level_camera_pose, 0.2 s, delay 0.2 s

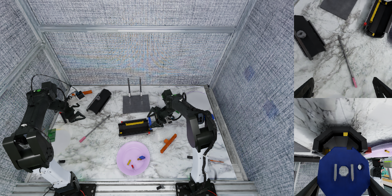R 27 790 480, -70 71 -12, 16 -1 -99, 75. L -371 687 482, 46 83 32, 57 0 -82, 95. Camera 887, 0 76 65, 100 -1 0
R507698370430571488516499401075 L407672370546583532557500418095

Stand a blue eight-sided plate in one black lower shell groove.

R506699371430571488517500401034
